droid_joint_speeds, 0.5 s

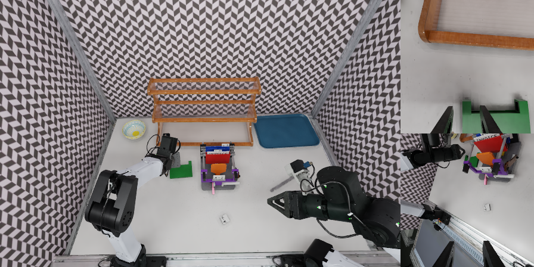R joints 41 41 64 -64 -15 39, 126 -141 281, 37 67 -64, 29 -74 -61, 35. L joints -17 100 58 -12 -13 -16, 419 218 58, 60 5 -80, 7 -100 -1, 33. Camera -104 64 875, 64 1 -77, -1 -100 -2

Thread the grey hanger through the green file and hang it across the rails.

[0.06, -0.01, 0.02, 0.00, -0.01, -0.02, 0.62, 0.00, 0.00, 0.00, 0.00, 0.00, 0.00, 0.64]
